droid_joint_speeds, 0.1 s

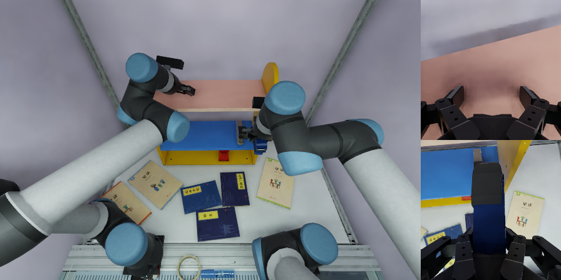R joints -168 -125 118 -104 -97 17, 296 -134 385, 38 -4 -93, -10 -99 0, 33. L joints -216 -106 113 -139 -79 -12, 519 152 432, 65 -23 -73, -34 -94 0, 78. Camera -133 32 898, 64 1 -77, 0 -100 -1

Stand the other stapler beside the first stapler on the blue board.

[0.00, -0.01, 0.01, -0.01, -0.01, 0.02, 1.00, 0.00, 0.00, 0.00, 0.00, 0.00, 0.00, 0.08]
